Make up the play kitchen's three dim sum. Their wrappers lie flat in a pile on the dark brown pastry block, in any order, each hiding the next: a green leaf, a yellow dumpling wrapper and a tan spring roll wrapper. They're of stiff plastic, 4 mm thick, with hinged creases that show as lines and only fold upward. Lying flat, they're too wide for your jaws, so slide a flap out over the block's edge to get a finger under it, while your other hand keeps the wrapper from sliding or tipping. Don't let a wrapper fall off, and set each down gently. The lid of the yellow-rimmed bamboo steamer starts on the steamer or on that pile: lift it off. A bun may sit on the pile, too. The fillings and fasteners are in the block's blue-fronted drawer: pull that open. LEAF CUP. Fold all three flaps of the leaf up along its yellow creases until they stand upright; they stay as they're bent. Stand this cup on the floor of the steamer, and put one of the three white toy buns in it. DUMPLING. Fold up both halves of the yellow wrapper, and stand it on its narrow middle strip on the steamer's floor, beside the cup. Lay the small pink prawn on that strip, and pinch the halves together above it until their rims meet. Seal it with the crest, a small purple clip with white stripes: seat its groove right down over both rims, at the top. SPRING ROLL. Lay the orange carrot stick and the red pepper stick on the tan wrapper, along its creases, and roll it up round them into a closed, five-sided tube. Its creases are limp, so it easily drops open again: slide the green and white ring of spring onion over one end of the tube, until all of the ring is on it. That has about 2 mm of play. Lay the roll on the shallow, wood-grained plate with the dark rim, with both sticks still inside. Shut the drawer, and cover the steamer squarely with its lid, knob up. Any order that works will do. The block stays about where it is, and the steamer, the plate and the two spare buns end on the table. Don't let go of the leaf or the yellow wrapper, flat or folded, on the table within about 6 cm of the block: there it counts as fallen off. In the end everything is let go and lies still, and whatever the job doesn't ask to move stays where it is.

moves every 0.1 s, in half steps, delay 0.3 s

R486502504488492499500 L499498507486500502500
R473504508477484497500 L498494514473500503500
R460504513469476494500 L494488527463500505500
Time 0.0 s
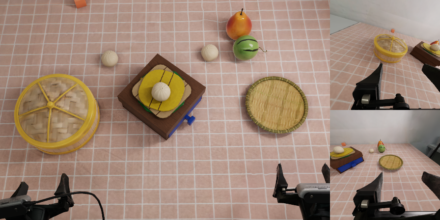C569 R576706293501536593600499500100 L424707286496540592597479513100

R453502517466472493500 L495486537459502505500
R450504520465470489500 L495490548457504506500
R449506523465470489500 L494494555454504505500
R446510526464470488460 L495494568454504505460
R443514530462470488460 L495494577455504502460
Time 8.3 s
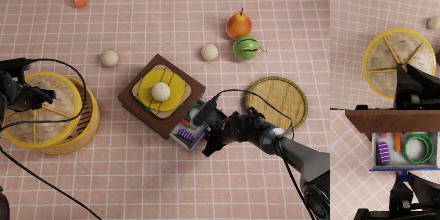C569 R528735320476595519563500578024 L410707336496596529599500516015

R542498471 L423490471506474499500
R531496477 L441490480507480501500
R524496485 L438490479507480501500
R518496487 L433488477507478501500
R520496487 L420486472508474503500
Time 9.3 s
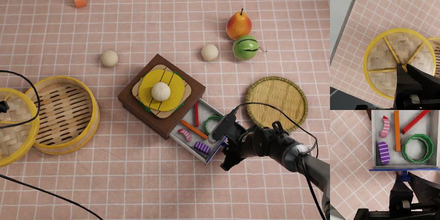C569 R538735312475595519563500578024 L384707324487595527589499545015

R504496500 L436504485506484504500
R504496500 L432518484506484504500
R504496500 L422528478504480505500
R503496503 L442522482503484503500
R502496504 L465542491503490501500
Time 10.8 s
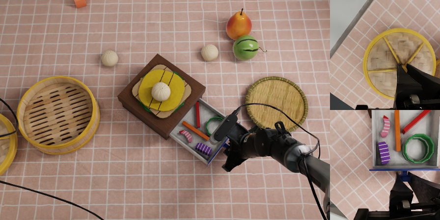C569 R539735311475595518562501578024 L363724316480595525577499564015

L497518503
L497520503
L498518505
L498512505
L498506505
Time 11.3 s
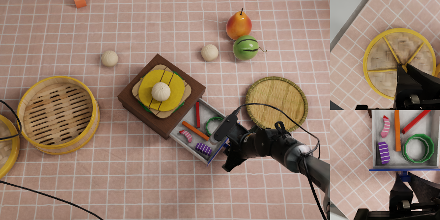C569 R539735311475595518562501578024 L363729316480595525577499564015

R499498503500502500521 L497504503501500502530
R499498503500502500521 L497504503501500502530
R500502500500502500512 L499504503500500500518
R503510492 L501504497
R503510492 L501504497
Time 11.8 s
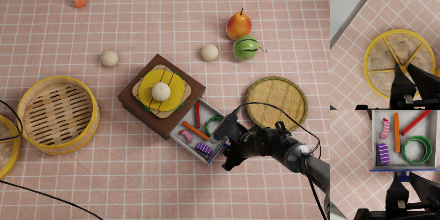C569 R538734312475595520563500578037 L363730316479594526577499564034

R503510492
R503510492
R501508493
R501506497
hold
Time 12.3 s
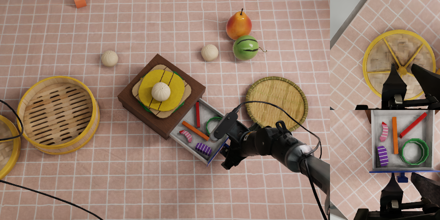C569 R538733312474595520563501577044 L363730317479594526577499564044

hold
hold
hold
hold
hold
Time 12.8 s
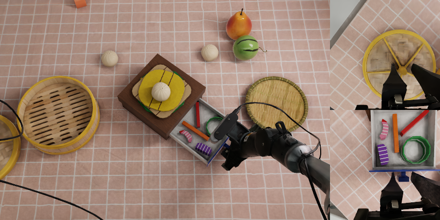C569 R539734312475595520563501577044 L363730316479594526577499564044

R499474498498498501500 L504470500500502500500
R500448496 L509440500
R493430503501500508500 L535432509496512500500
R486422513505502517500 L556434517496520502500
R484426518508504523500 L567448518494524501500
R476432526513502525540 L575458515493526499536
R470436531518500527540 L576462514491526500536
R466438537521500528540 L579462515492528501521
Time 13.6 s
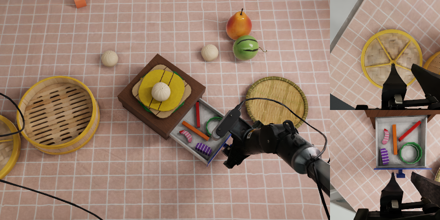C569 R538726312472594519563503578044 L369723318483596524581499559044

R474452531518500521521 L553470511496520502500
R474448536520502520508 L553472511496520502500
R472444541522502521500 L563470514496522502500
R469436544526502524500 L577468516496526500500
R477444537522502519500 L554472513498520501500
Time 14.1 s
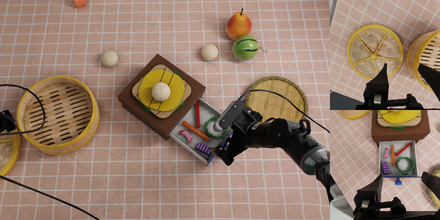C569 R533718316458587527562506578099 L385718320490597520590500544079

R477442537522502519500 L554474513498518501500
R475436537522502521500 L564474515498522501500
R472428541526500524500 L579472520497526499500
R480438533522500519500 L555476515498518501500
R483444530518502516500 L555478515500518500500
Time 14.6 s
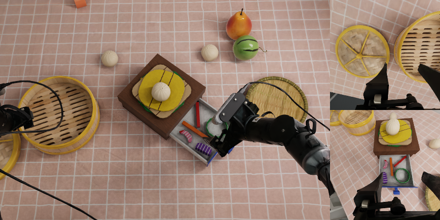C569 R528711322449578536562504578099 L398716322495598517596500529079

R482448528517502514500 L565480517500518500500
R480446529520502515500 L579482520499524498500
R484454523516500512500 L557484516499518498500
R489464514512500508500 L559486515497518499500
R492470508507500506500 L568488516497520499500
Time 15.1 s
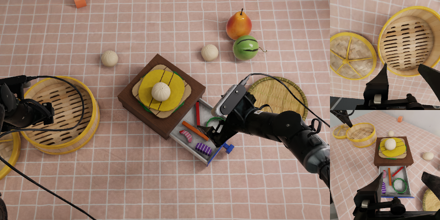C569 R524703327442568544562503578099 L413713326499599516599499514079

R494476507506500504500 L582486518499522498500
R494476507506500504500 L561488514499516498500
R496476506506500504500 L561486514502516499500
R495480504504500505500 L568484516502518499500
R496486502 L582482518502522499500
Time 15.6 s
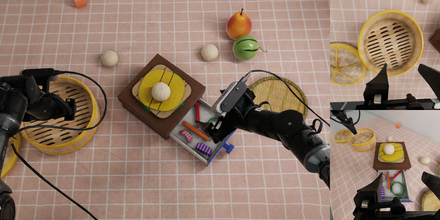C569 R523701329440565547562501578099 L427711329502599514600498498079

R497492499 L560486513502516499500
L560484513504516498500
L567482514504518500500
L581480519506522499500
L558484513504516500500
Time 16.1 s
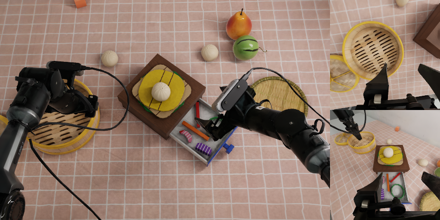C569 R523698329439563549563501578099 L441709332505599515599497485079

L557484514506514499500
L564482515507516501500
L579478520509520500500
L557482514507514501500
L556484517509514500500
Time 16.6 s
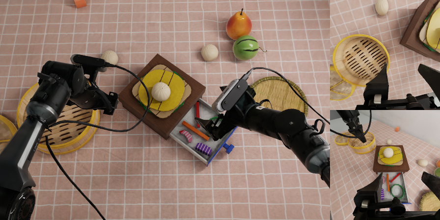C569 R523698329439563549563500578099 L453707334508598516596497473079

L561482519511514500500
L576478523513518499500
L556482519511512500500
L556482519511512500500
L554484518513510499500
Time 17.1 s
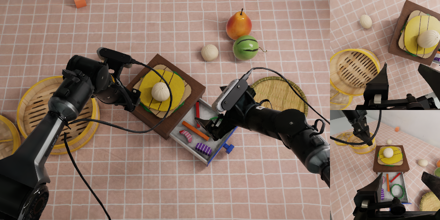C569 R523698329439563549563500578099 L467704337511597520592497462079

L556482519512510497500
L551482517512510497500
L543482518512508497500
L536484517510506498500
L531486515510504498500
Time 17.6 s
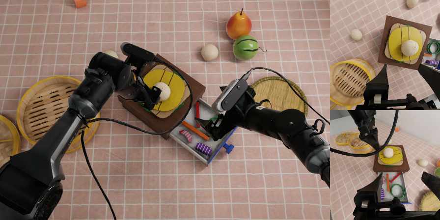C569 R523698329439563549563501578099 L480702339515596523588498453079

L525488513510504498500
L521488513510502498500
L521486513510502498500
L522484514508502499500
L521484513508502499500
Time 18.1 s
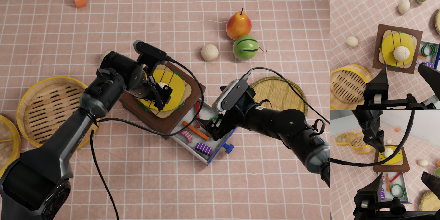C569 R523698329439563549563501578099 L487702340517595526585498448079

L514488511508502499500
L506490508
L501490508
L501490508
L501490508
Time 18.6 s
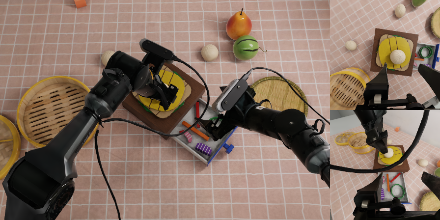C569 R523698329439563549563501578099 L491701341519594527584499446079

L501490508
L501492508
L502492504
L502494504
L503494501
L501494502
L500496500
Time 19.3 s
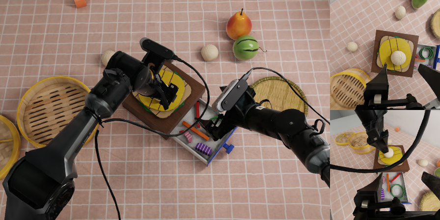C569 R523698329439563549563501578099 L491700342518594529584500446079

hold
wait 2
L504520505
L509538509
L506542508
L508550508
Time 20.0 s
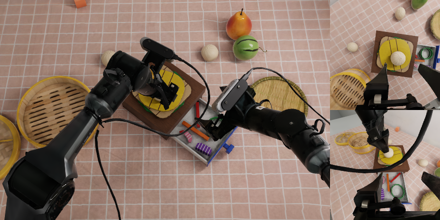C569 R523698329439563549563501578099 L491700343519594530584500446079

L505552507495500502500
L505548507495500502500
L504544505495500502500
L503540503495500502500
L502534499
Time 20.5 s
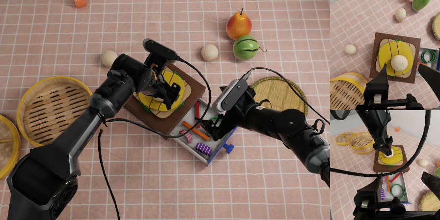C569 R523698329439563549563501578099 L493705345520593532584500447079

L502532499
L502534499
L502536499
L502534499
L501528497
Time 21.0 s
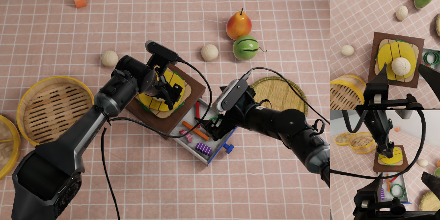C569 R523698329439563549563501578099 L494709346520593531584500446079

L498524496
L498520495495500502495
L498520495496502502495
L498520495496502502492
L498518495496500502492
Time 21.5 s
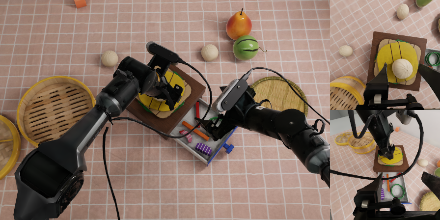C569 R523698329439563549563501578099 L494711347520593531584500446079

L498514496496500502492
L499510498496500502492
L499506498498500501492
L499502498498500501492
L499500498500500500492
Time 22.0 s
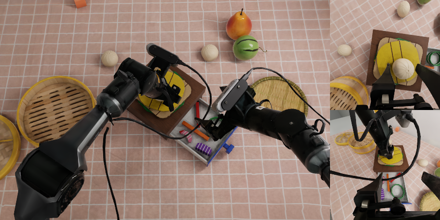C569 R523698329439563549563501578099 L494713346519593530584500446065

L499500498500500500492
L500500500500500500492
L500498500500500500492
L500498500500500500492
L500498500500500500492
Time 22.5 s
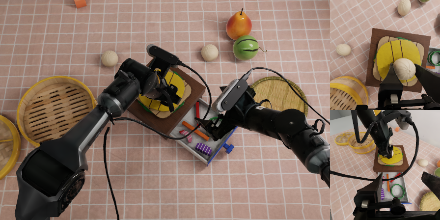C569 R523698329439563549563501578099 L494713346519594530584500446050

L500498500500500500492
L500498500500500500492
L500498500500500500492
L500498500500500500495
L500498500500500500506
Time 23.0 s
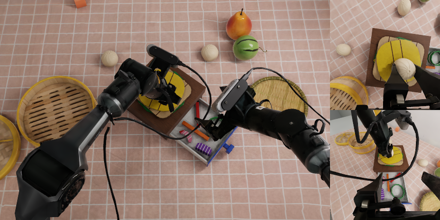C569 R523698329439563549563501578099 L494713346519594530584500446041

hold
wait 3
L491468495
L484436489497498499500
L461442476497494497500
L443456464498490495500
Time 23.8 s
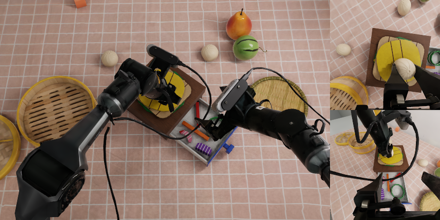C569 R523698329439563549563501578099 L494713346518594529584500446041

L431480454497488493500
L430502450496488495500
L431510454496488495500
L435512457498488496500
L457506471500490496500
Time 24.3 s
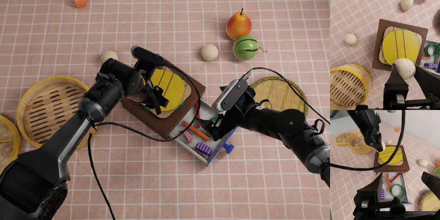C569 R523698329439563549563501578099 L484706339517595526587498451041

L457510471502490495500
L450516467503488497500
L438522460501486497500
L455514472501490497500
L455516472503490497500
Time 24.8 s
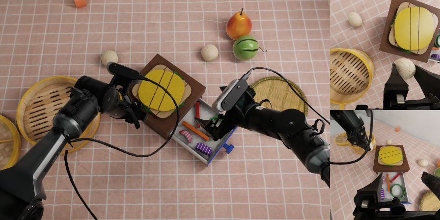C569 R523698329439563549563501578099 L472709329516596523590495458041

L450520467503488497500
L442526458503486497500
L458518470504488498500
L457518471504488498500
L450520467505486498500
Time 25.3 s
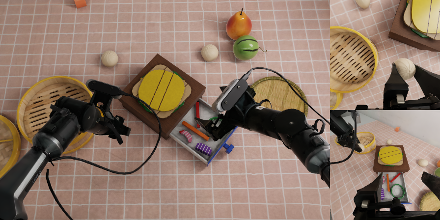C569 R523698329439563549563501578099 L460714321514596523594495465041

L440526459504484500500
L454520470504486498500
L454520470506486499500
L447522469509484500500
L437526462509480500500
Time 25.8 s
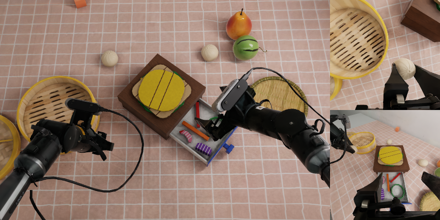C569 R523698329439563549563501578099 L449719312511597524597495474041

L451520474507486501500
L450520472510486502500
L445522470511484504500
L441526465511482506500
L451522474511486504500
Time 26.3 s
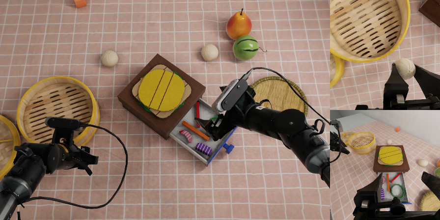C569 R523698329439563549563501578099 L439723304508596527599496485041

L464526483509490505500
L474528490508492503500
L479530492508494503500
L482528495505496502500
L487524495
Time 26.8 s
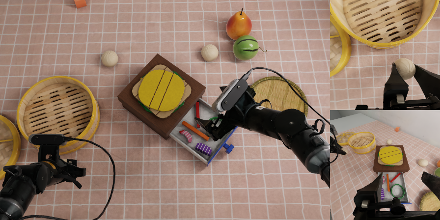C569 R523698329439563549563501578099 L430728298503595531600498496041

L489520496503498501500
L494522496
L497524497
L497524499
L497522499
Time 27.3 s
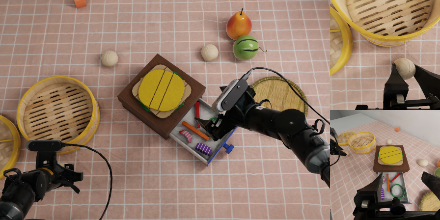C569 R523698329439563549563501578099 L427732297501594534600499498041

L497516499
L497512499
L499508498500496500532
L499508498500498500532
L498506496500498500519
